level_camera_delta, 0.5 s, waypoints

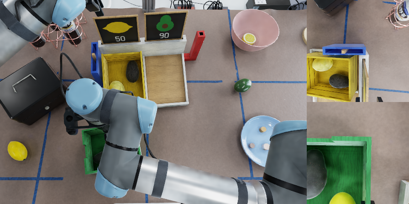R -140 702 151, 1 100 1, -19 -1 98, 11. L -154 464 455, 12 99 2, -9 -1 100, 28. Camera 786, 2 95 33, 100 -2 0

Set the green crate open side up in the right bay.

R498501498499500500489 L500497501500500500499
